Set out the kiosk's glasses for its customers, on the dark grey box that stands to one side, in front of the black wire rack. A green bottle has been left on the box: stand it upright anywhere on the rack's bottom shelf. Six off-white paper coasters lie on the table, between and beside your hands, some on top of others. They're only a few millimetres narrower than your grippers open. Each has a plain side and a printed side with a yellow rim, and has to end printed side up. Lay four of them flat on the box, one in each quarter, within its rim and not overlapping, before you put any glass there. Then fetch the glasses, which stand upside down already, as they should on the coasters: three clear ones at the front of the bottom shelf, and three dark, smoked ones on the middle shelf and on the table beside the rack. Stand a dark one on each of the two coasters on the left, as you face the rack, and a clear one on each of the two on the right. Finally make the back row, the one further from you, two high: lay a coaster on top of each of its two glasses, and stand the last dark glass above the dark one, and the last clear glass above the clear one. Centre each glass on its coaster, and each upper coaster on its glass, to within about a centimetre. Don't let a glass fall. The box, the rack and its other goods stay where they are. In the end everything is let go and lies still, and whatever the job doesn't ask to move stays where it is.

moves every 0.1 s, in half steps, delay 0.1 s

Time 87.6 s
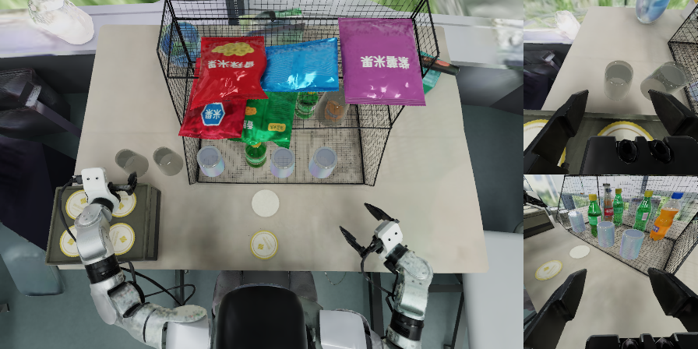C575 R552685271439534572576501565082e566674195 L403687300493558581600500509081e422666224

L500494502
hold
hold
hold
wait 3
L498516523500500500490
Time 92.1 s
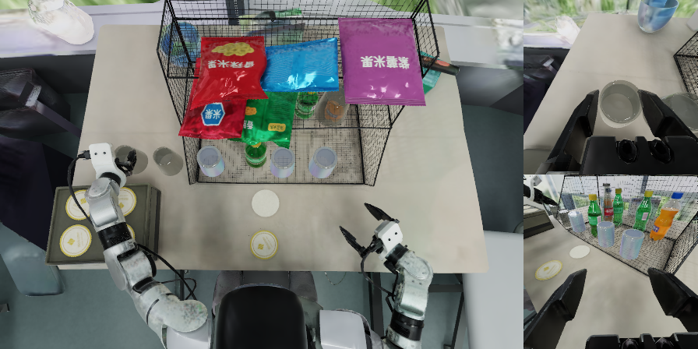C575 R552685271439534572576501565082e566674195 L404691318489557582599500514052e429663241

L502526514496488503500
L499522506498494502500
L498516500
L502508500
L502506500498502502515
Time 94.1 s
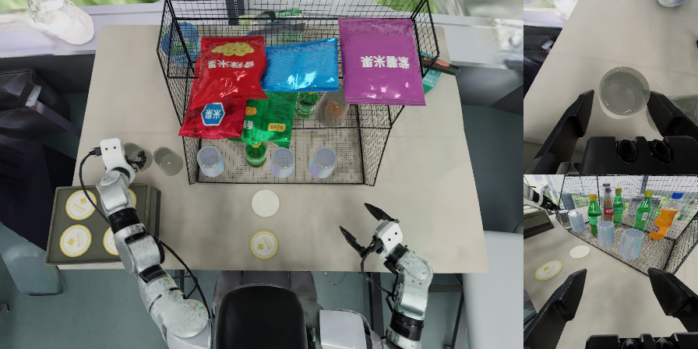C575 R552685271439534572576501565082e566674195 L404698318485568572598501519060e433659248

L502502500500500500486
L502502500500500500486
L502500502500500500486
hold
hold
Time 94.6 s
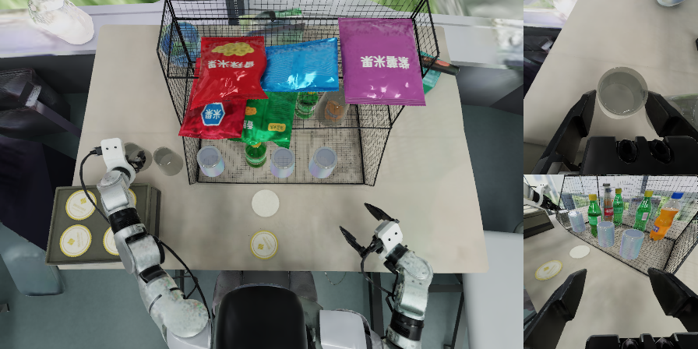C575 R552685271439534572576501565082e566674195 L405698318485568572598501519060e433659248

hold
hold
L500492498
L500482498
L501462496
L497446494
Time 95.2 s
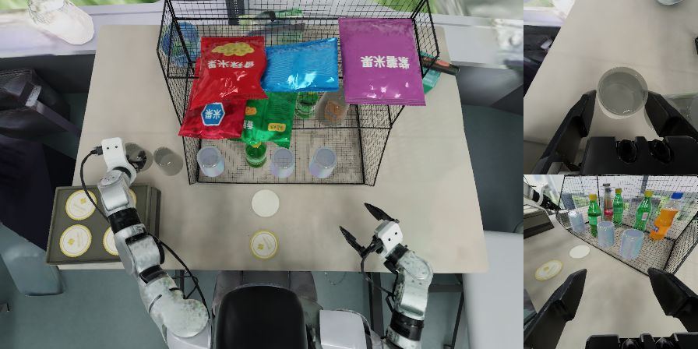C575 R552685271439534572576501565082e566674195 L405696318485569571598502519060e433659248

L497458496
L502478498
L500490500
L496490501
L494492499
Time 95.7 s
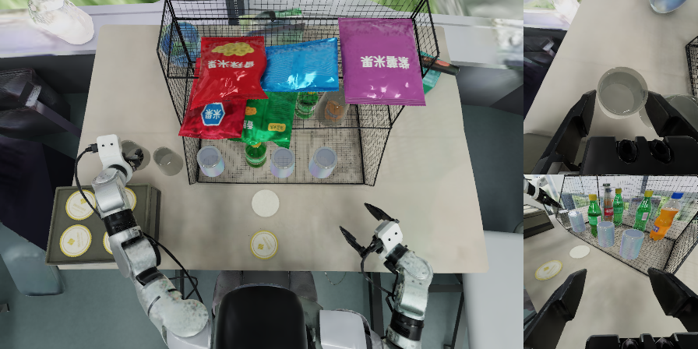C575 R552685271439534572576501565082e566674195 L406692317486569571598502518060e431659246

L494492499
L496492501
hold
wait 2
L486454488500504500490
L471410477
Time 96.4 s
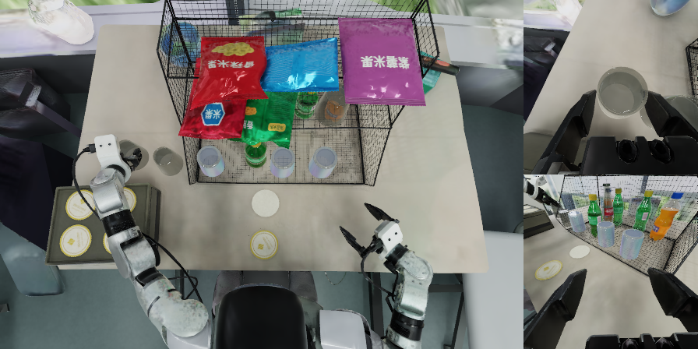C575 R552685271439534572576501565082e566674195 L403686316486568572598501518060e429655245

L460390456
L461400444
L464434433494496499490
L470458434496492499490
L476472433497490496490
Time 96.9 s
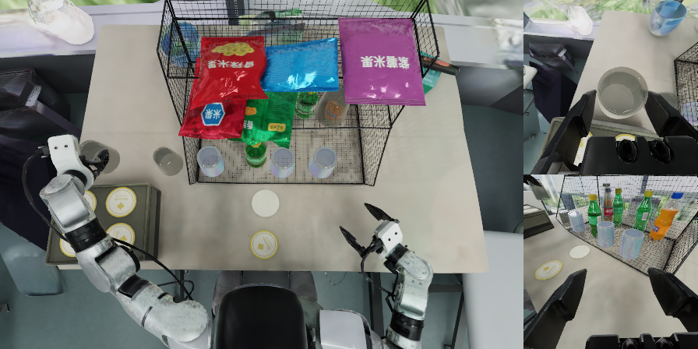C575 R552685271439534572576501565082e566674195 L393668305482568571598503521060e424647240

L488478455499494496490
L480490455501494496490
L468504445500492498490
L458506434502488498490
L474496458506492497490
